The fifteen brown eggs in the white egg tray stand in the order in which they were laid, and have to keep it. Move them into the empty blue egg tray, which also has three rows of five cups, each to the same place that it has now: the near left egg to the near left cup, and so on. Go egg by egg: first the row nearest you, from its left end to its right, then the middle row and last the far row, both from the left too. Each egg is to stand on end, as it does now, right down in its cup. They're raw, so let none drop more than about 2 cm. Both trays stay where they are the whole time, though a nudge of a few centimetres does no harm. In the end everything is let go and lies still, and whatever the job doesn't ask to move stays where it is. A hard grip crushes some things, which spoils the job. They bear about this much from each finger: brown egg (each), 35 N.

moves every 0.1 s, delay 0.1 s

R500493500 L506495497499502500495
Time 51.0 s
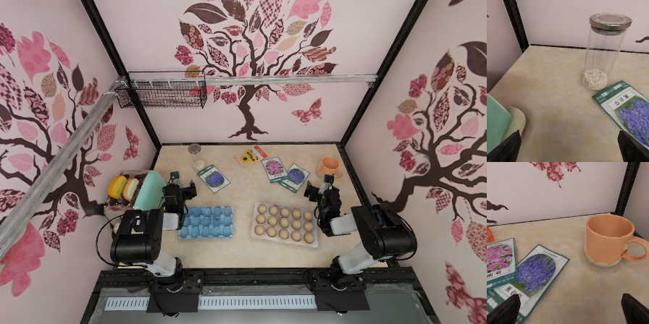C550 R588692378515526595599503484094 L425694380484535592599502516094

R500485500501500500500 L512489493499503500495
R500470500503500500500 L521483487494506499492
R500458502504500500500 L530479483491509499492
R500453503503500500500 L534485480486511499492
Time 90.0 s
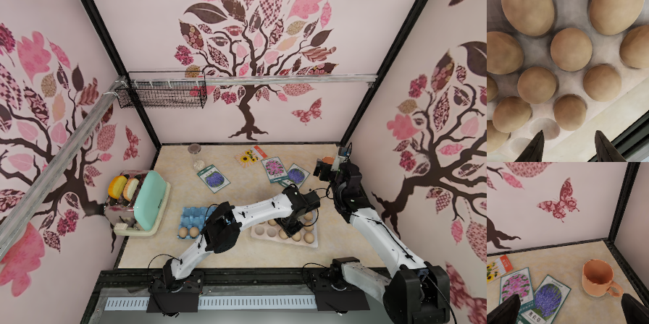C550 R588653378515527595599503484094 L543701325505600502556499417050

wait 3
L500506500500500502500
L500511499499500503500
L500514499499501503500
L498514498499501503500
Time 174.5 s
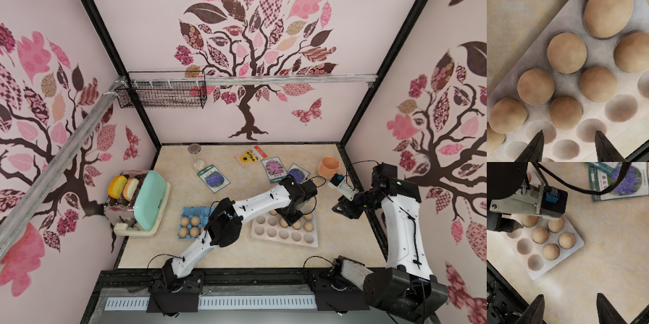C550 R586666335466588533570500571049 L546701337510599505557498418050

L499517501498501504500
L498514500499501503500
L499509500
L498508500499501502500
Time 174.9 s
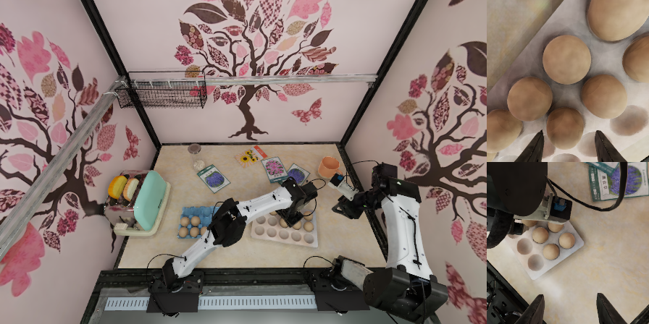C550 R586666335466588533570500571049 L547706337508600504557499418050

L498510499
L498510499499501503500
L498508499
L498505499
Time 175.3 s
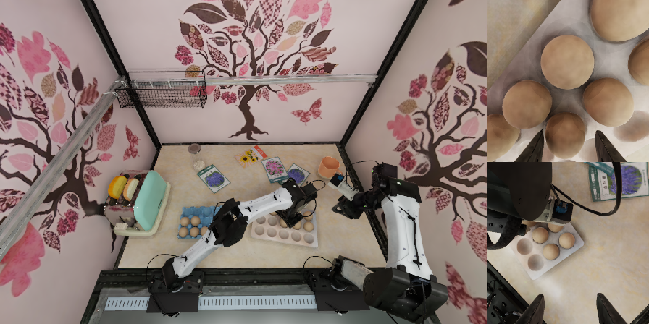C550 R586666335466588533570500571049 L547708337507600504557499418050

L498502499
L498502499
L498501499
L497501499
L498501499
L498501499
L498502499
L498501499
L498502499
L498501499
L498501499
L498501499
L498501499
hold
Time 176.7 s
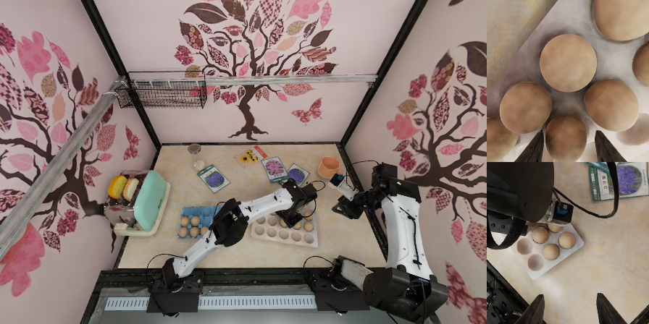C550 R586666335466588533570500571049 L547709337506600503556500417050

hold
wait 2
L499499501499499500495
L498499501499499500495
L499499500499499500492
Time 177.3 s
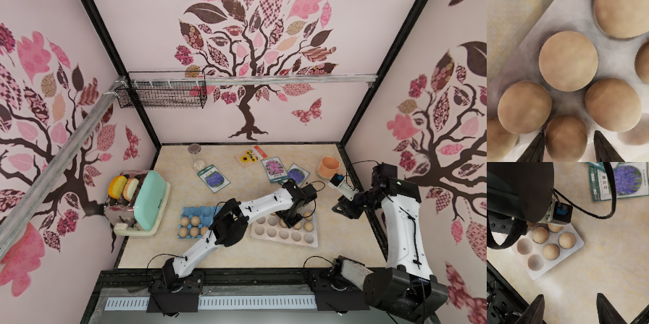C550 R586667335466588533570500571049 L546709337505600503556500417047

L499499501500499500492
L499499501500499500492
L499499501500499500494
L499499501500499500495
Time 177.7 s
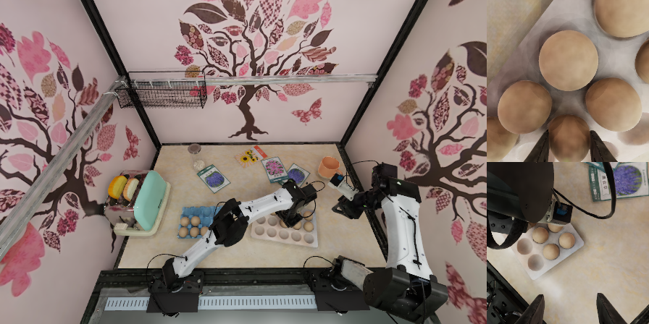C550 R586667335466588533570500571049 L546709337505600503556500417039

L499498501500499500495
L499492500500500499506
L499486500501500498500
L500473500502500495500
L499460500503500493500
L499446501505499490500
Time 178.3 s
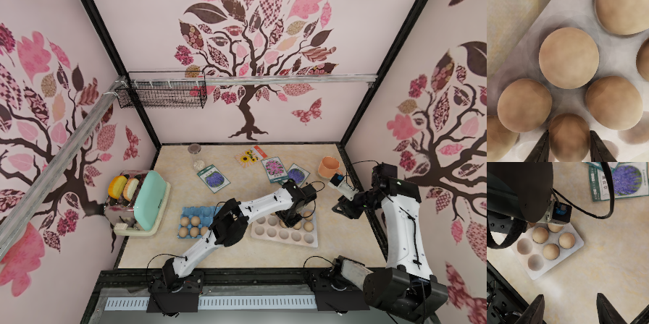C550 R586667335466588533570500571049 L546709337505600503556500417039

L500436502506499487500
L491438502506499488500
L481446502505499491500
L470462503503501495500
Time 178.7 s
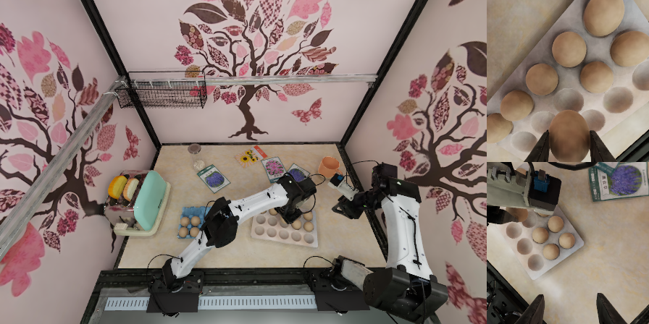C550 R586667335466588533570500571049 L543695336512599507557499418039

L465473505503503496500
L462483505502504497500
L463486505503505496500
L467486505504506495500
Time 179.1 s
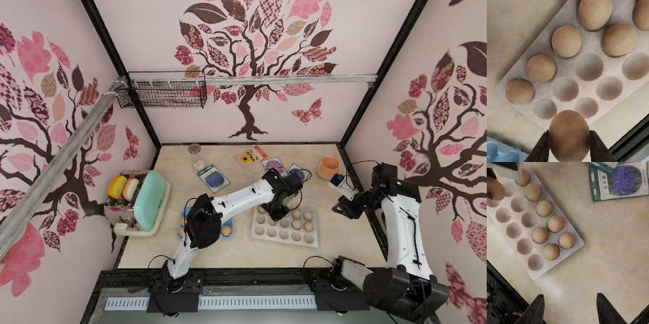C550 R586667335466588533570500571049 L529691337509599506557500418039

L468486504504506494500
L469486505505506493500
L468487505505505493500
L467488506506505493500
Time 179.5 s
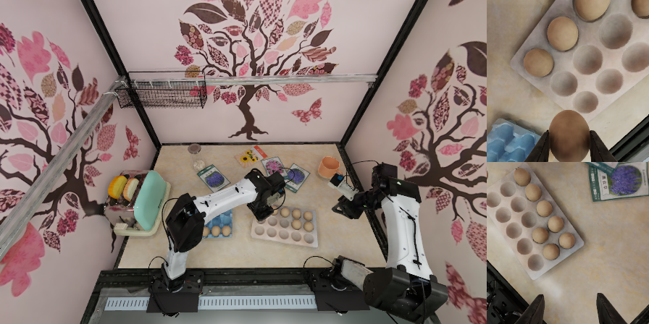C550 R586667335466588533570500571049 L514691337508599507554501416039

L468489505506504492500
L467489505507504492500
L468490505507504492500
L469490506508503491500
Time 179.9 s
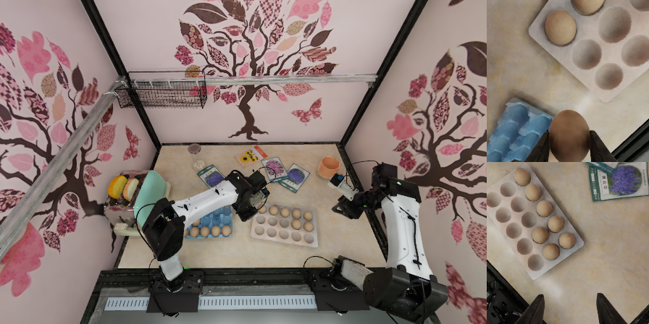C550 R586667335466588533570500571049 L499690337509599509553503416039

L469491506508503491500
L468492505509502491500
L469492505510501492500
L469492506511501492500
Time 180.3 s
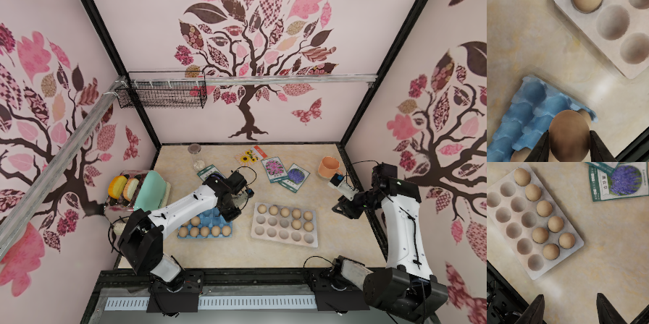C550 R586667335466588533570500571049 L485691337512598514555505417039

L469492507512500492500
L468493507512498493500
L469493507512497493500
L483493508509499494500
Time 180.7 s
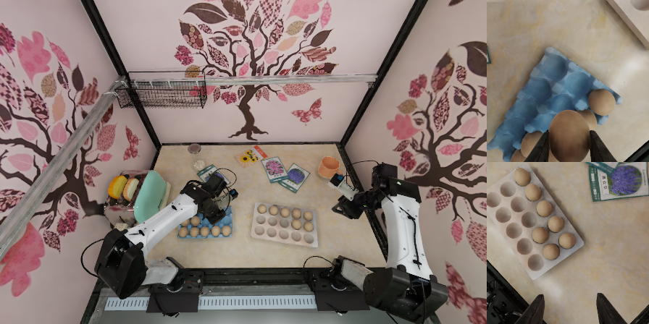C550 R586667335466588533570500571049 L471691337514597522559509420039

L485493508507497495500
L488494508506495495500
L484496507505493496500
L490495506505495496500
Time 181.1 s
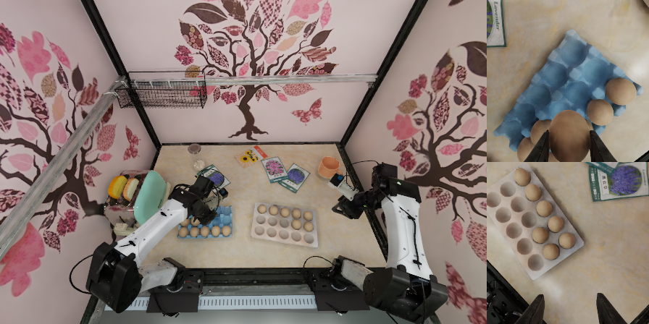C550 R586667335466588533570500571049 L463691338513596526565511425039

L494497506504497497500
L497500506502498497500
L497502506502498497500
L498502507502498497500
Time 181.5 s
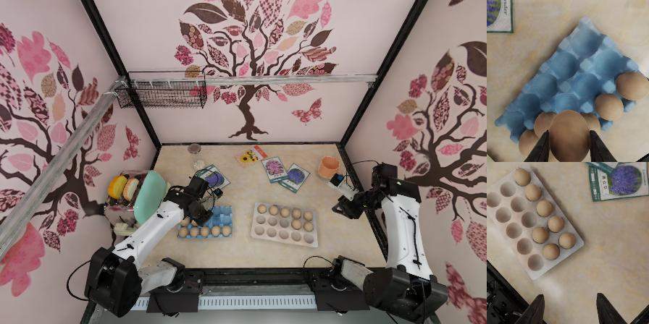C550 R586667335466588533570500571049 L459693338512596526569511429039

L499503507502499497500
L500502507502499497500
L500503507501499498500
L501502507
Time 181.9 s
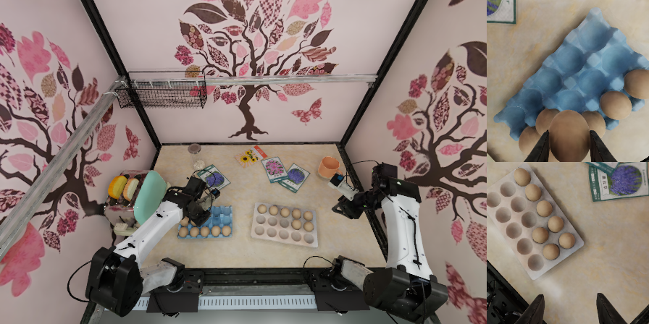C550 R586667335466588533570500571049 L456694338510596525571511431039

L503501507502500497500
L504499507503500497500
L505497506503501497500
L505497506503501497500
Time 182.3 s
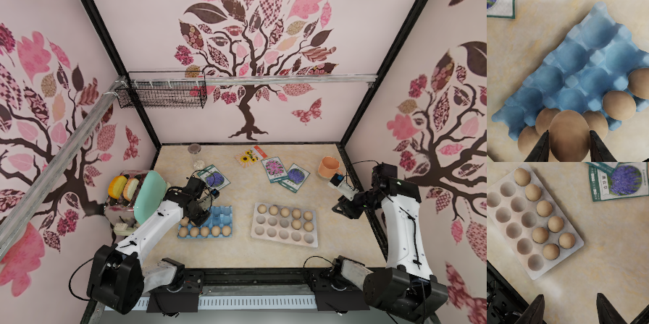C550 R586667335466588533570500571049 L456696338509597524572510431039

L505497506503501497500
L505497506503501497500
L504497505503501497500
L503498504502501498500
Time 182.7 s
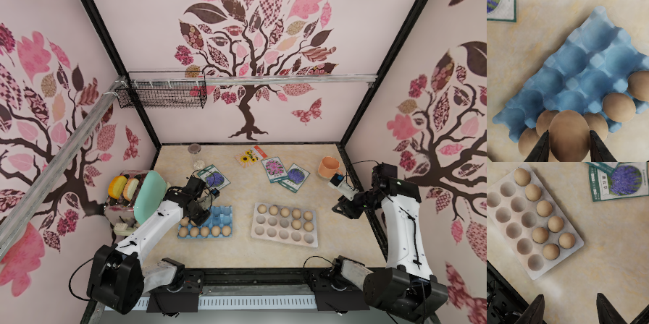C550 R586667335466588533570500571049 L456695339511596525572510431039

L502498502
L501498501
hold
hold
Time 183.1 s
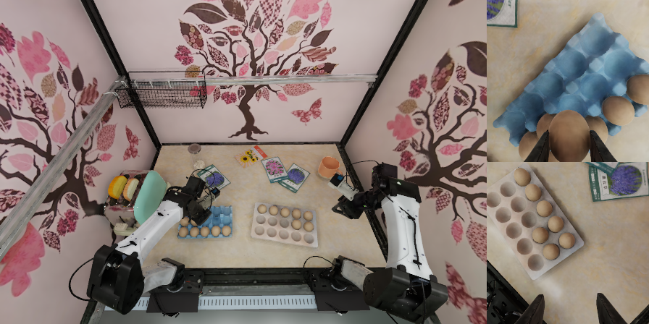C550 R586667335466588533570500571049 L457695339512596526572510431039

hold
L500507501496499501500
L500516501492499503500
L500523501488499504500
L500523502488499504500
L501516504492499503500
L502509506495499502500
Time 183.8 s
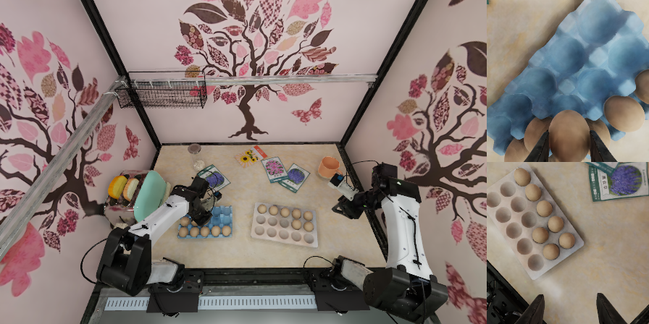C550 R586667335466588533570500571049 L456703338508599513571504430039

L502506507496499501500
L502506506496499501500
L501507505495499501500
L501507504495499502500
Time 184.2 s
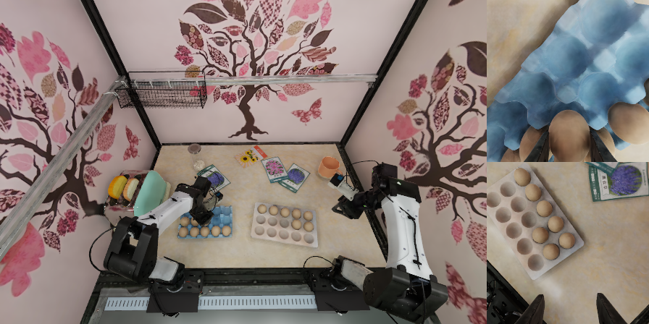C550 R586667335466588533570500571049 L457706339506599509571502430039

L501506503496499502500
L501504503497500501500
L501502502497500501500
L501500502
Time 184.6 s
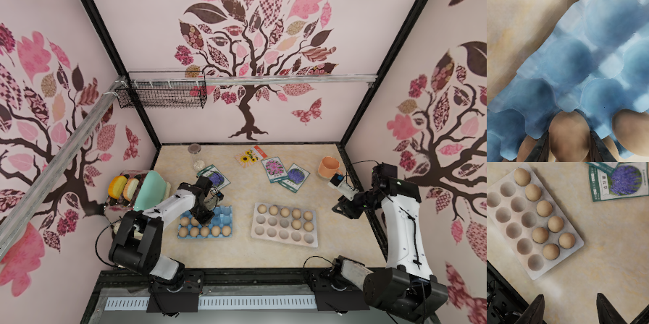C550 R586667335466588533570500571049 L457709339505600506571500430039

hold
hold
hold
hold
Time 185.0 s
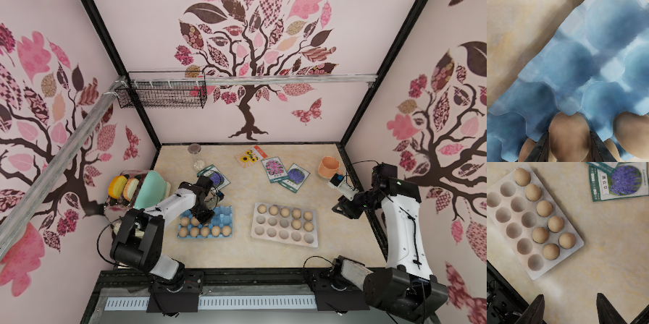C550 R586667335466588533570500571049 L457709340505600505571500430039

hold
hold
hold
hold
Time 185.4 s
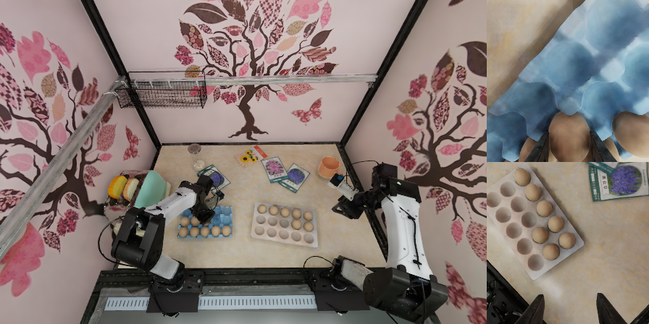C550 R586667335466588533570500571049 L457709340505600504571499430039

hold
hold
hold
hold
R495505500500501499500 L500500500501500500514
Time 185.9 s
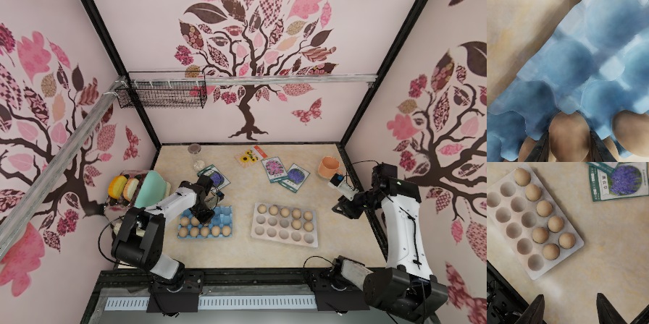C550 R586667335466588533570500571049 L457709340505600503571499430039

R491510500500502498500 L500500500501500500511
R483520499499503496500 L500500500501500500506
R479526501500505495500
R477530504501508494500 L499493500504500499500
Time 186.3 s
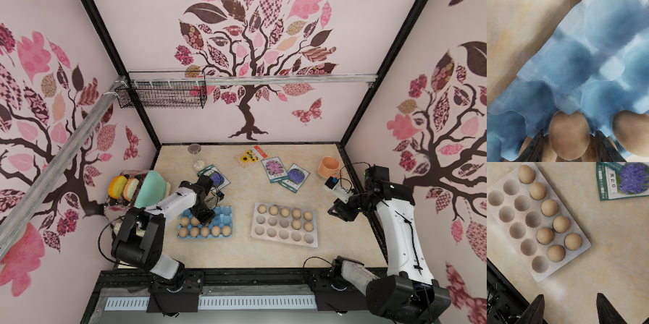C550 R581670333467589531569501572049 L457709340505600503571499430050

R479531508503511495500 L499487500507500498500
R480529512504514496500 L498475499510501496500
R481529514506516497500 L497467497512502494500
R479527515507517499500 L492465493507505492500
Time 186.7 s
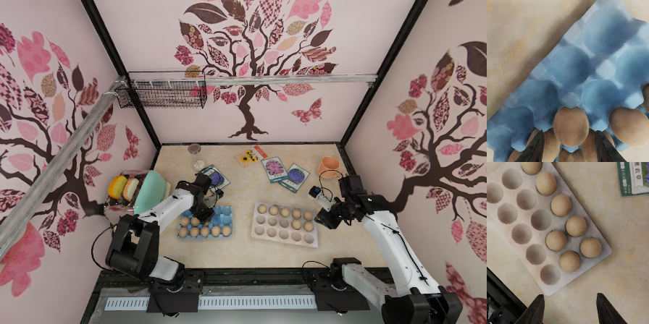C550 R571682331471591529571500571049 L457703341508599512571503430050

R478527516507518500500 L488466490502508491500
R478525517507519501500 L484467489499509490500
R477525518506519501500 L484466489499510489500
R481527519500514498500 L484465487500509487500
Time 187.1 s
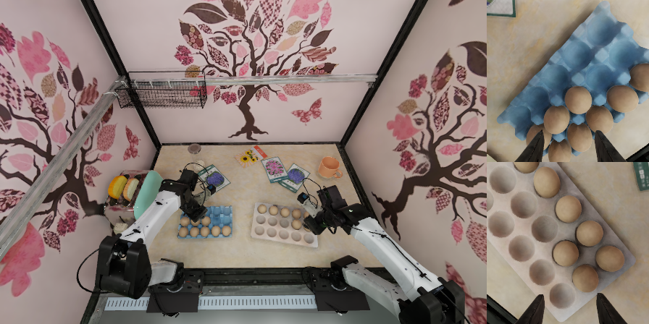C550 R563693330476592532577498564049 L452692341515597517570501429050

R484529519494509494500 L484465485500509487500
R491518518496506495500 L485466483501508486500
R495506516501504497500 L487466483502507486500
R495491516507503501500 L495476486502507488500
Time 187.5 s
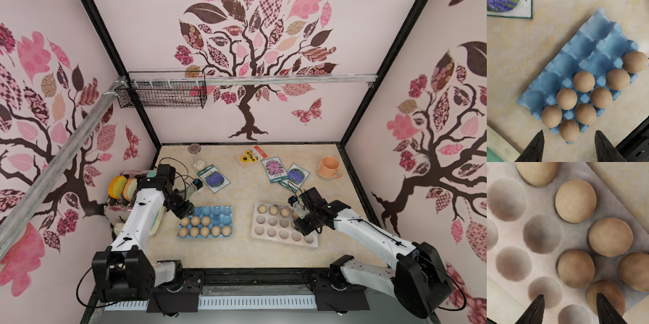C550 R559704331484596521581500559049 L443682339526595518569495428050

R495488516508502502500 L498477487503506490500
R496489514507502502500 L499479488504505490500
R497490512506501501500 L495477490505502491500
R497492511505501501500 L498481492505502493500
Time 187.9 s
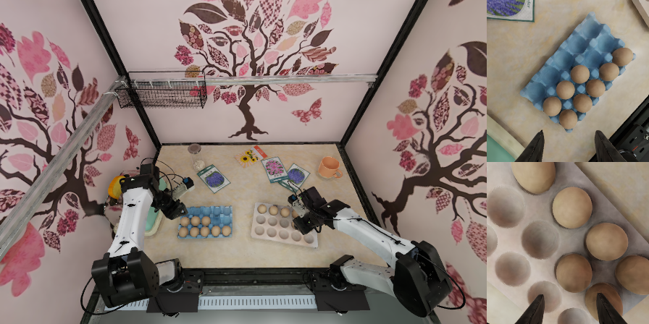C550 R559703333484596524582499557049 L438676336533592519567491427050

R498495507504501500500 L501484493506502495500
R499498503 L503486493506501497500
L501486495507499498500
L500486496507498498500
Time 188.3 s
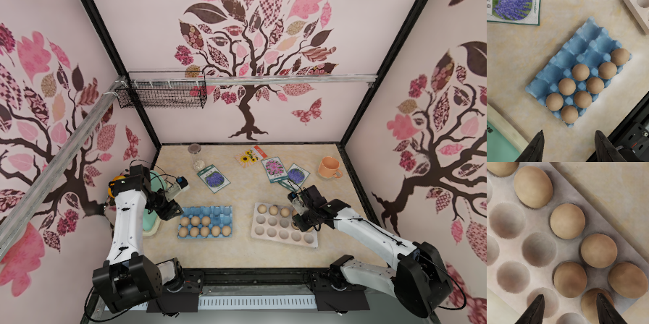C550 R558701335484594528582497557049 L436672335534591524568493427050

L500487497507498498500
L499488498506498498500
L500487498507498499500
L501489499506499499500
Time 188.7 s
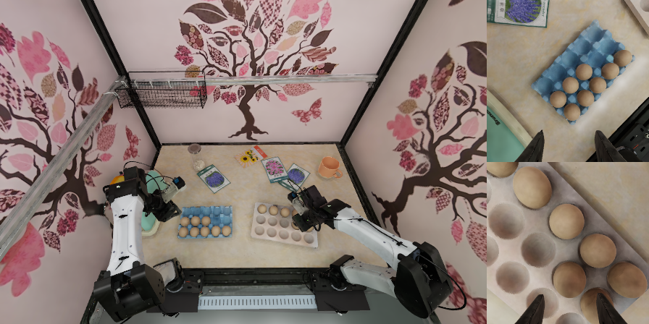C550 R558701335484594529583497556049 L435669334532590529571498429050

L503491499504500498500
L503494500503501498500
L503495501502501497500
L503496501502501497500
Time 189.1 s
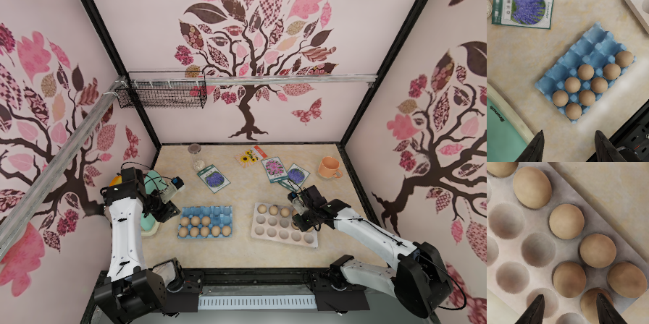C550 R558701335484594529583497556049 L434668333531589532571500430050

L503496501502501497500
L503497501502501498500
L503498501
L502498501
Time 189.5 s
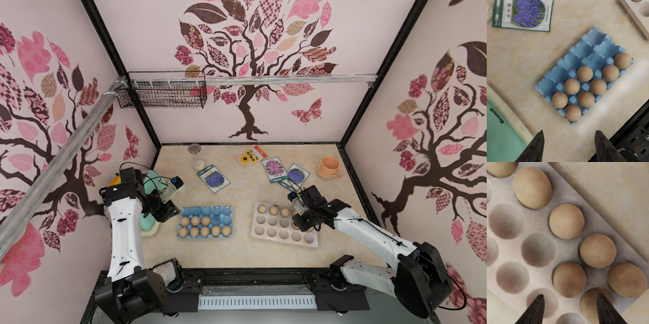C550 R558701335484594529583497556049 L435667333533589533571499429050

hold
hold
hold
hold
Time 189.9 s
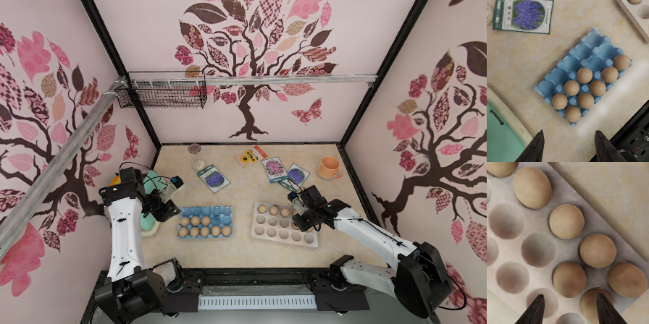C550 R558701335484594529583497556049 L435667334534588533571500429050

hold
R500507500496499498500
R499513501493499497500
R499514501492499496500
R499512503493500497500
R498508504495500498500
R498508504495500498500
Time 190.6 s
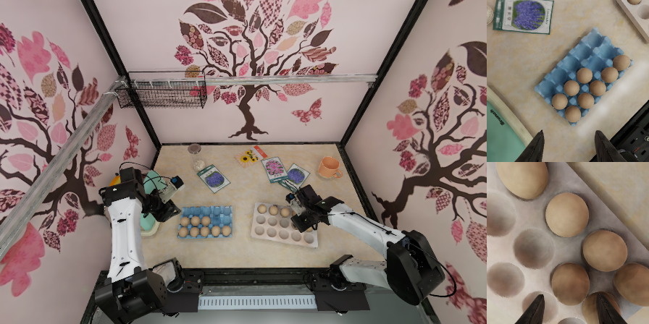C550 R558706335488597521582498557049 L435667334534588533571500429050

R498508503495500498500
R499508503495500498500
R499506503497500498500
R499505503
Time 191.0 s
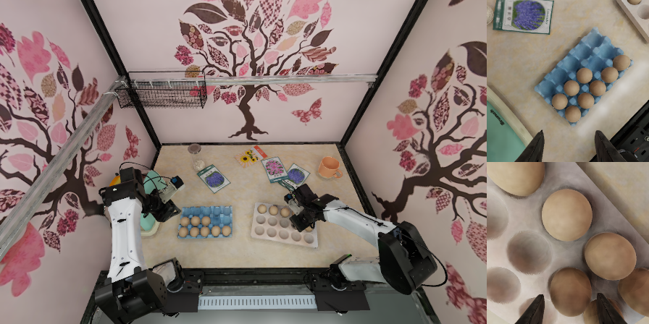C550 R558708335490598516582499557049 L435667334534588533571500429050

R499503503498500499500
R498502503
R498501503
R499501502
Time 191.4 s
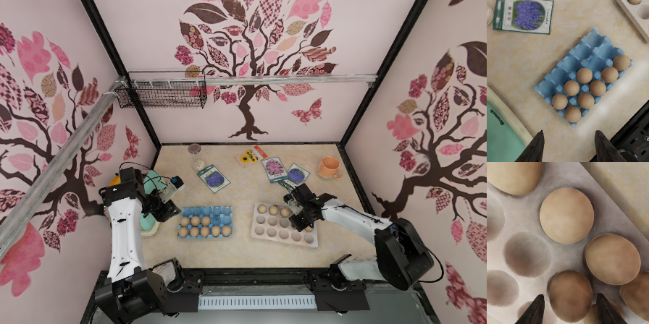C550 R558709335491598515582499557049 L435667334534588533571500429050

R499501502
R499501502
hold
hold
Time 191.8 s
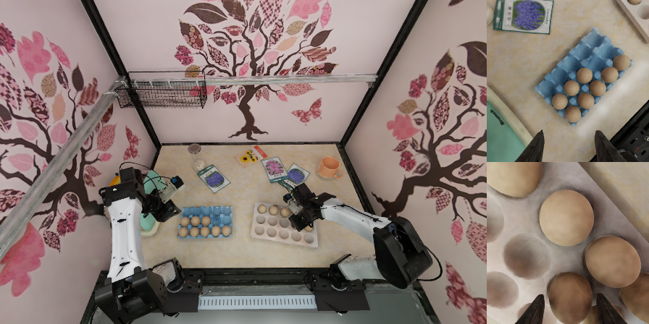C550 R558709336491599515582499557049 L435667334534588533571500429050

hold
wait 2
R500500500499499500495
R500501500499499500495
R500501499499499500492
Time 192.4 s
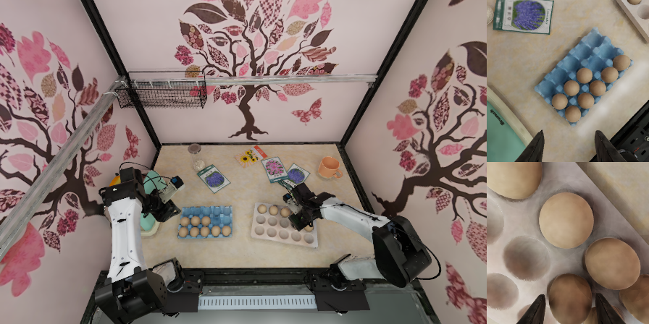C550 R558709336491599514582499557046 L435667334534588533571500429050

R500501498500499500492
R500500498500499500492
R500500498500500500494
hold
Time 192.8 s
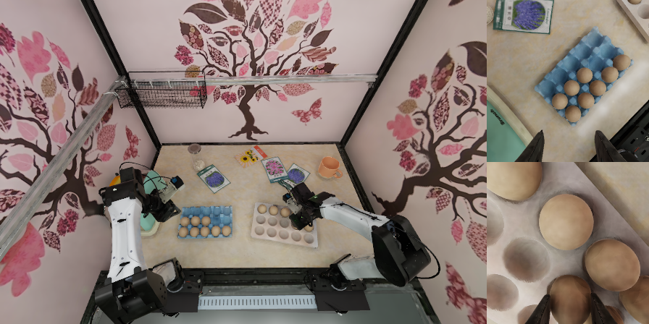C550 R557709336491599514582499557037 L435667334534588533571500429050

hold
R501494498503500502500
R501488498506500503506
R501477498511500506500
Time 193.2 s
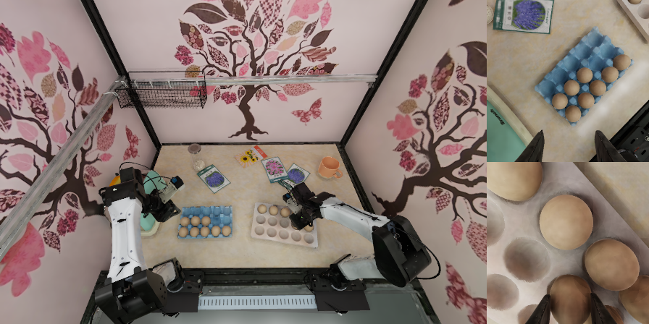C550 R557708336491598516582499557037 L435667333533588533571500429050

R502470497515500508500
R498466497516498509500
R493465497515497509500
R481473498508493505500
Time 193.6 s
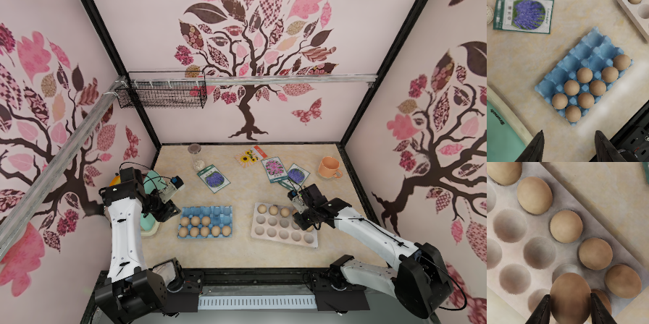C550 R557698336482593532582496557037 L435667333533588533571500429050

R470480499503490503500
R462486502498490500500
R458488506496492499500
R456492506494495498500
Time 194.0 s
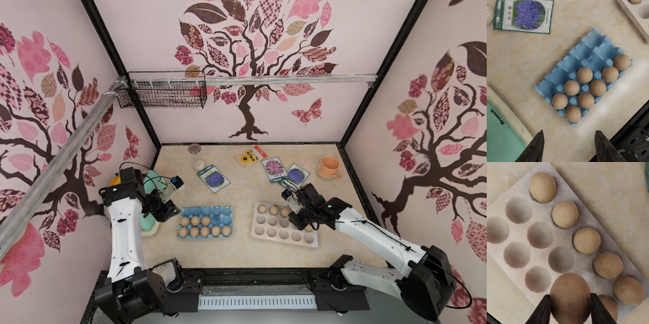C550 R548692335476592532575496566037 L435667333533588533571500429050

R457495505492497496500
R458496505493499495500
R460496505493500495500
R461497503494501495500
